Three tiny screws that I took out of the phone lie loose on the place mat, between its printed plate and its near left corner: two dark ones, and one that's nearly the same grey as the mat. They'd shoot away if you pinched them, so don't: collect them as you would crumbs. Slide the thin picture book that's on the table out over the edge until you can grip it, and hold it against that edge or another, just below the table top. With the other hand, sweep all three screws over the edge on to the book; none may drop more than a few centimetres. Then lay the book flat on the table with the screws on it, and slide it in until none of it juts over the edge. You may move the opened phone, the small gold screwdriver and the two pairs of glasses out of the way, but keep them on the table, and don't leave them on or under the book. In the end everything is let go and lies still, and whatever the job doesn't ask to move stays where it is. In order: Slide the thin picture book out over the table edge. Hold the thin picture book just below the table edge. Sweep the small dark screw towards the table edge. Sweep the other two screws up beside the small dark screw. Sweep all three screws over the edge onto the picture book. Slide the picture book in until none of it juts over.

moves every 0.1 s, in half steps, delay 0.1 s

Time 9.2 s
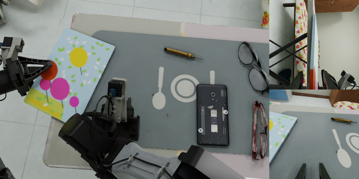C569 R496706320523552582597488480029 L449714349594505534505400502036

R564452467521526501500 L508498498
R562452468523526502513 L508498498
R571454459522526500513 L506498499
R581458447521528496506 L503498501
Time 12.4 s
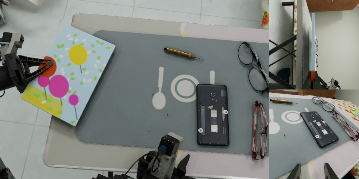C569 R525707292556546569582478448041 L450708349594506533506400502005

R500482513510496497500 L499492503
R500486509508498498500 L500492500
R500490504 L500492500
R501494502 L500494500
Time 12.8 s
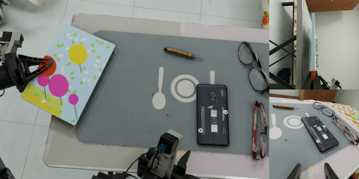C569 R525705293556542572583478448041 L450708349594506533506400501005

R500496500 L500494500
L500494500
L500494500
L500494500
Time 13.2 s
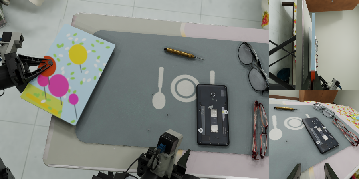C569 R525704294556541572583479448041 L450708349594506533506400502005

L500494500
L500494500
L500494500
L500494500
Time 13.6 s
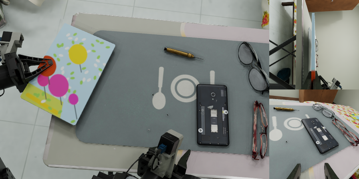C569 R525704294556541572583479448041 L450708349594506533506400501005

R497514511 L484494504498494496496
R495526521 L468494507497488495496
R493534530 L450494512495482496496
R496540531493496490500 L436494515495478494496
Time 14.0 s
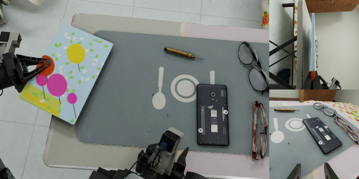C569 R524705296555542572583486446041 L448708350593506536506400502005

R491538531493494486500 L430494518494476492496
R487534531492494484500 L429496519494478492496
R479524533492494484500 L430496518492478493496
R474516533493496486500 L431498515491478491496
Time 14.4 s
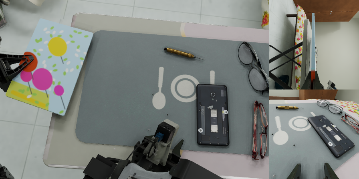C569 R521710301555543572583485446041 L436707353588506547505400504005

R471512535495496487500 L432502512490480489496
R468512539496496488500 L432504512490480489496
R470514538496496488500 L438506511490484489496
R468514539496496488500 L450510508490486489496
